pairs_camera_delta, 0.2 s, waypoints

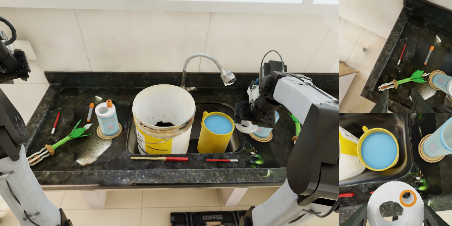R 264 30 708, -3 39 92, 99 14 -3, 75. L -465 -104 642, -26 30 92, 88 -31 35, 34. Camera 702, 4 -70 -71

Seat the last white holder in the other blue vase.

R: position x=+52 y=-32 z=+23 rotation rx=+2.4 ry=+3.8 rz=+1.7 grip=-6 | L: position x=+0 y=+0 z=-1 rotation rx=+0.1 ry=+0.1 rz=+0.2 grip=+1
